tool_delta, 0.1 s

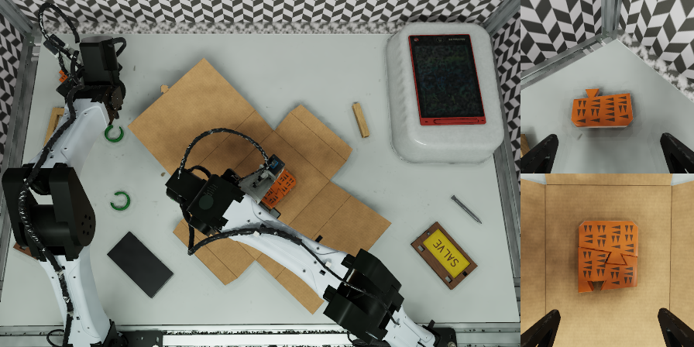R -6 784 146, 30 90 31, 73 -1 -68, 90. L -410 801 446, -63 58 52, 62 -3 78, 91. Camera 851, 1 97 25, 100 -1 0

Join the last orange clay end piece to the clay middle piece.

R501500499501500500501 L492493526504498502501
